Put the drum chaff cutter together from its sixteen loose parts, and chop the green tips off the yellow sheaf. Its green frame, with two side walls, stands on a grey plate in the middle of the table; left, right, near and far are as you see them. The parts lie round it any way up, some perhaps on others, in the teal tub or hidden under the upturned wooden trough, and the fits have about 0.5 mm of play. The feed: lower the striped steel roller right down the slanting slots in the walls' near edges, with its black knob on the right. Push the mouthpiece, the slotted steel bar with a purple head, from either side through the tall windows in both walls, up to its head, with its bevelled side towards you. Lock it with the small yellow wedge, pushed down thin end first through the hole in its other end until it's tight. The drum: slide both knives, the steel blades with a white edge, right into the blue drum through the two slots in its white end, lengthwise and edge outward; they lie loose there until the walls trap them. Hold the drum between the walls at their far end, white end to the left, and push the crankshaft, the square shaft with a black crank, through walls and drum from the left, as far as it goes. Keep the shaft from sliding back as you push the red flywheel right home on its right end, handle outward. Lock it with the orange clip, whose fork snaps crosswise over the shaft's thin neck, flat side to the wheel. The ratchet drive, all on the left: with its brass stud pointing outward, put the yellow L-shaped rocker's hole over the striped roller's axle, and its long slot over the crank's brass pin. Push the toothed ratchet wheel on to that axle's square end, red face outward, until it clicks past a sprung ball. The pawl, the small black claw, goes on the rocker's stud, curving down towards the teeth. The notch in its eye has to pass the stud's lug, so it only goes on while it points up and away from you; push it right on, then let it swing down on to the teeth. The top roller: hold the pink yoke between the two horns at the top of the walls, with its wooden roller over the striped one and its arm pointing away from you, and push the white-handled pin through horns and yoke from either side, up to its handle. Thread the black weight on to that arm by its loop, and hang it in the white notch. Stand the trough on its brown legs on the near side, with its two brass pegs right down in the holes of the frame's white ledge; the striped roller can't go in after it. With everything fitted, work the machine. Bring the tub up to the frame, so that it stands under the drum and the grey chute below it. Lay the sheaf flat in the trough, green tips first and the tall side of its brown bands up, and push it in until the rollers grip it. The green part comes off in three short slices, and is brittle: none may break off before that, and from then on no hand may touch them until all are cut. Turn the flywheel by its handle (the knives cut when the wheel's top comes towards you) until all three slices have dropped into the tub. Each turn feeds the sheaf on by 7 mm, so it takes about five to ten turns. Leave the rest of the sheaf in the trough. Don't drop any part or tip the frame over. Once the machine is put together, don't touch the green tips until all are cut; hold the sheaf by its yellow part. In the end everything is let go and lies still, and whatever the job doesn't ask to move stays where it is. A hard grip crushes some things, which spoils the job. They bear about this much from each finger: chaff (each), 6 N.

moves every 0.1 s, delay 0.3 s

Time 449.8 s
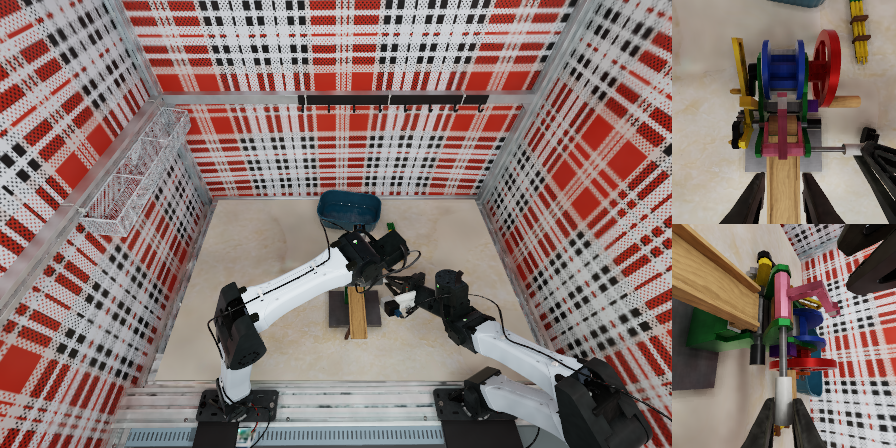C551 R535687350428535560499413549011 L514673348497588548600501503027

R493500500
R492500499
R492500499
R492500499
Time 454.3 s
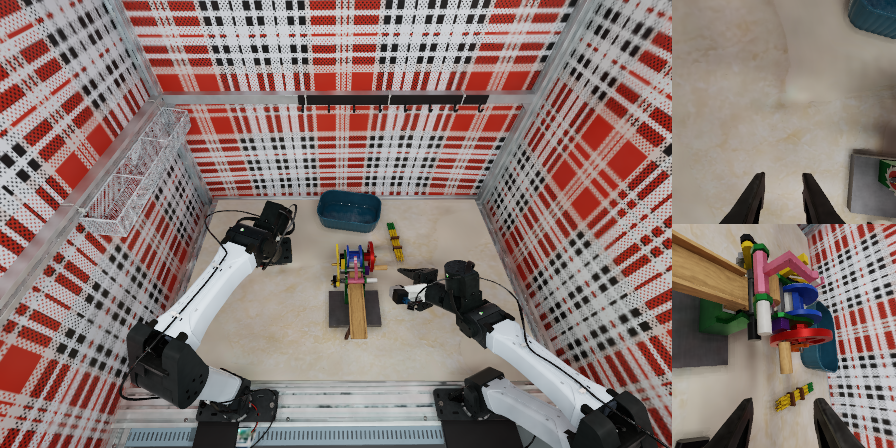C551 R547685350439554558508431572046 L451675364490587548599503514027

R546535476450511498500 L464507517506509499500
R531540476457509498500 L485505513505509499500
R517544477465506499500 L497504509503508498500
R500541476476502500500 L502501506503506498500
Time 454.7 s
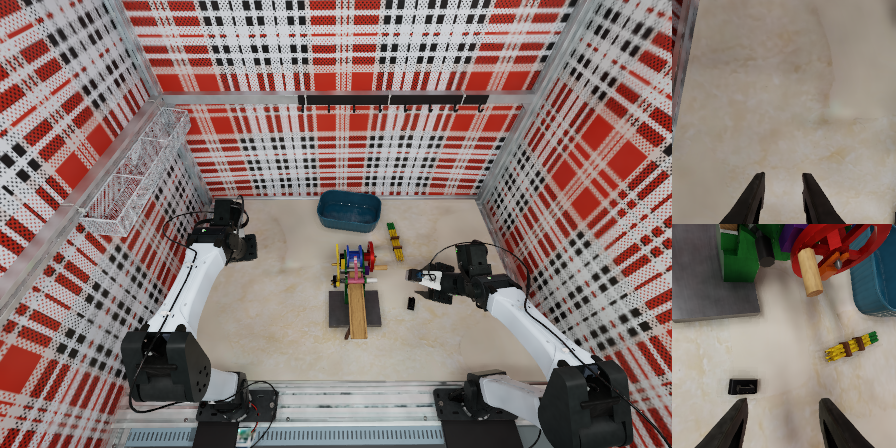C551 R564696352451580534523475594050 L430678370490586550599503514027

R492533482485500500500 L502500505503504498500
R492520485492500500500 L501500504503502498500
R496515486494500500500 L500500503
R501511487494501499500
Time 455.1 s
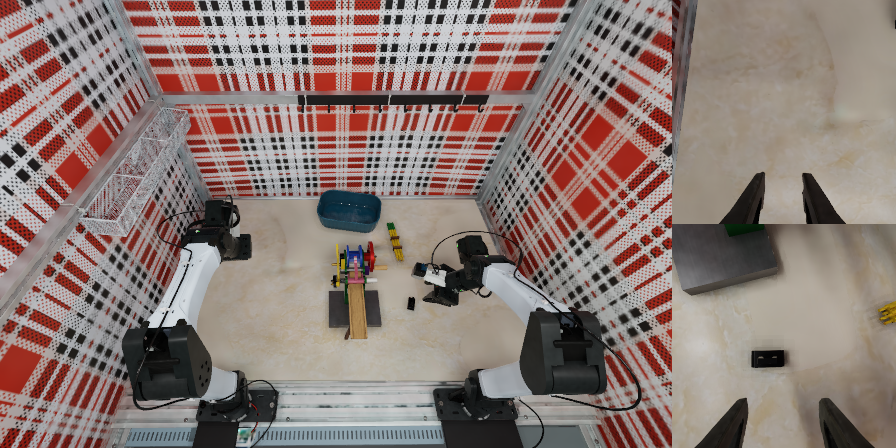C551 R565706349451585518526494596050 L430679371493586551600502509027

R502510487494501499500
R502510486494501499500
R502510486494501499500
R502508487494500499500
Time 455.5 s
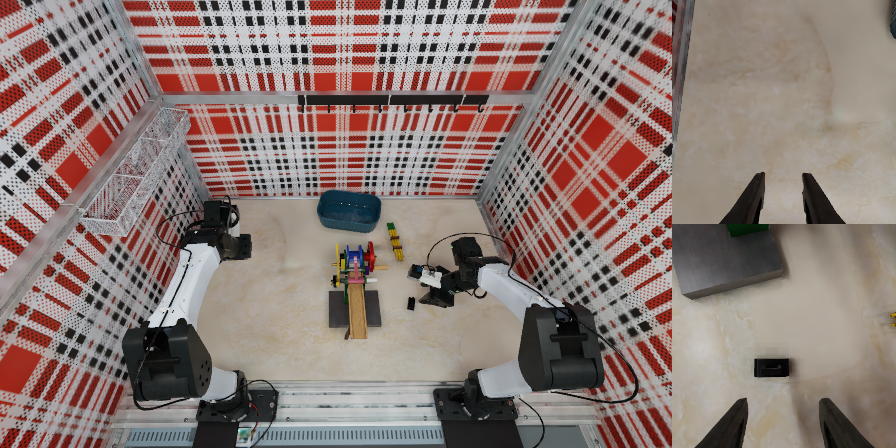C551 R564707349451585518526494596050 L430679372495585552600501508027

R502505491496500499500
R501503494
R501502496
R501501498
